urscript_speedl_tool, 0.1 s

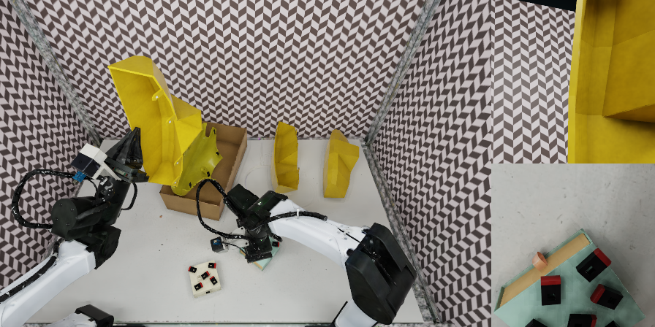R 11 765 342, -13 98 13, -26 -16 95, 75. L -226 400 417, 38 -64 67, 90 9 -43, 3. Camera 870, 0 77 64, 100 0 0

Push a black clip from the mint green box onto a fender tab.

speedl(in_tool([-0.010, -0.010, 0.061, 0.18, -0.09, 0.03]), a=5) # right
rq_move(164) # right
speedl(in_tool([0.000, 0.000, 0.000, 0.00, 0.00, 0.00]), a=5) # left
rq_move(255) # left
